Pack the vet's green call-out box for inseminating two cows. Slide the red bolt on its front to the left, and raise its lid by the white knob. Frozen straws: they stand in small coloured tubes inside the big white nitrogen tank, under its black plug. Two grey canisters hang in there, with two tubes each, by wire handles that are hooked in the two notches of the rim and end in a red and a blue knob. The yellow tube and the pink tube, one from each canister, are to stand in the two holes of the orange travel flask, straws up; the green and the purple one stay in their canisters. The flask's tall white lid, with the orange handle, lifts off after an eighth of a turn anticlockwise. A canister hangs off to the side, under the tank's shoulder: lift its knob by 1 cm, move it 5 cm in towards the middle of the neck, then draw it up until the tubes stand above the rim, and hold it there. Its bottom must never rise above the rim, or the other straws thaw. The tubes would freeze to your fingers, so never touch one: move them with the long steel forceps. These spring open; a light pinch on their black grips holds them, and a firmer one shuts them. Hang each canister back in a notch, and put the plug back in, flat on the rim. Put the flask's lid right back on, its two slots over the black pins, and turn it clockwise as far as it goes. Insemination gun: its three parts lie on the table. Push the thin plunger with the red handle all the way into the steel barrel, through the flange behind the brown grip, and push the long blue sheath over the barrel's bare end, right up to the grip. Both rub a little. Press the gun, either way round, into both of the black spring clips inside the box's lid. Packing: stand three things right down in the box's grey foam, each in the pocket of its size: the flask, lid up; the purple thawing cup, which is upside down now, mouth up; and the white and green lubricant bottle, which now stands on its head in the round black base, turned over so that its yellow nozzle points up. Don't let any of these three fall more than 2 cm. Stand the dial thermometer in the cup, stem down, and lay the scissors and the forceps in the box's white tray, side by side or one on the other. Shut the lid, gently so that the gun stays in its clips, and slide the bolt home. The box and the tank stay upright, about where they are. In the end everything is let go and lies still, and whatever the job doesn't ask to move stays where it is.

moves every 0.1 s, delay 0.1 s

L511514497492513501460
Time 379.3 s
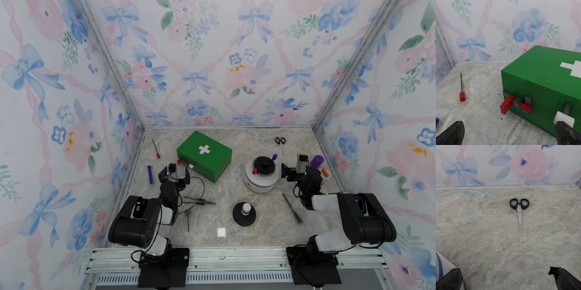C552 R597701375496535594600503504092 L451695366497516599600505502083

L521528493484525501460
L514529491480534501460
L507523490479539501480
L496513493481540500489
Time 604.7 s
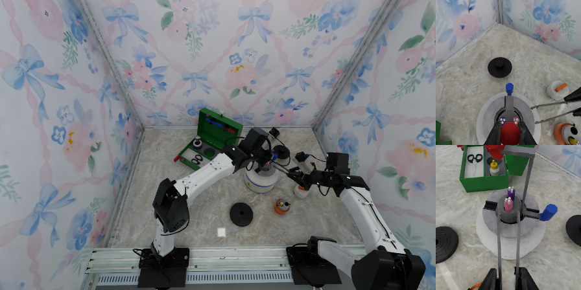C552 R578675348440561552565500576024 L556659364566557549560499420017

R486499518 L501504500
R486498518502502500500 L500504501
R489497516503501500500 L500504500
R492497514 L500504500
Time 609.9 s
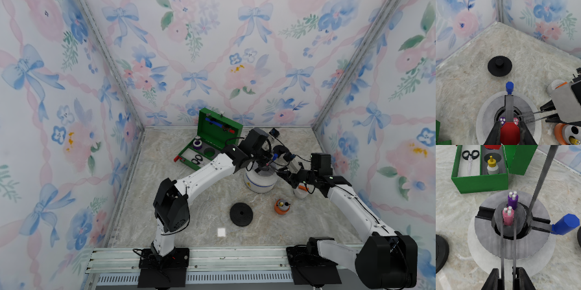C552 R571684354440562551565500576020 L556660364566558549560499420017

R500494497498500500500
R500491496
R500484495
R500478496498500500500
R500472497 L499499501
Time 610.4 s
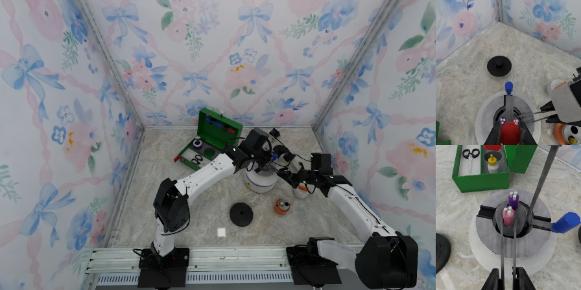C552 R571683353441563550565501576020 L557660364566558548560499420017

R499469497 L499499502
R499471497501499500500 L499499501
R498472497
R502477492502497501500
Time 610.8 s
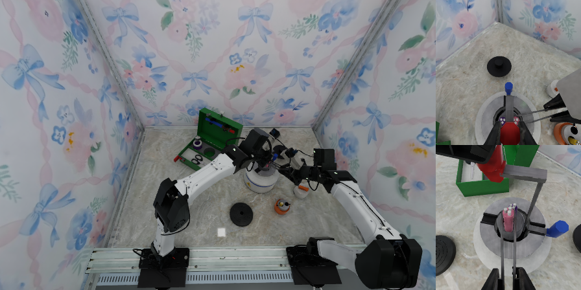C552 R571677354441563550565502576020 L557660364566557549560499420017

R505481487502496501500
R514485478502496501500
R520486472501497500500
R523488472501498500500 L498500501
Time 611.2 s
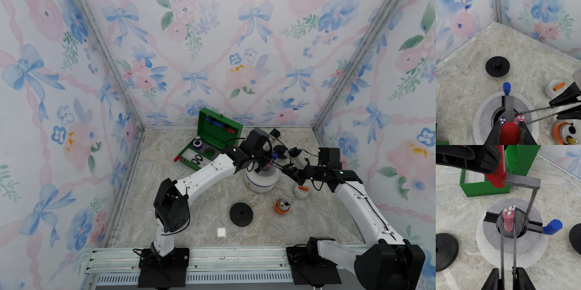C552 R576674350441563550565501576020 L557660363566557548559499420017

R521489473501498500500 L498500501
R513490481501498501500
R507489487
R499489492502497502500
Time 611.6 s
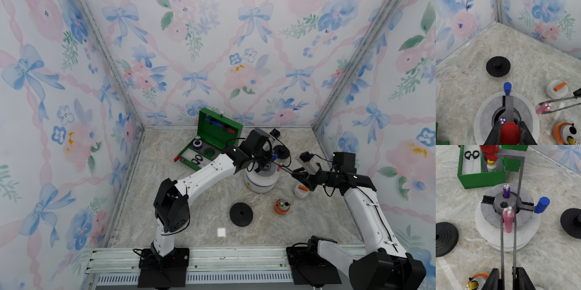C552 R583674345442564551566501575020 L557660363566557548560499420017

R498488495503498502500
R497488496503498502500
R497488497503498501500
R498489497503499501500
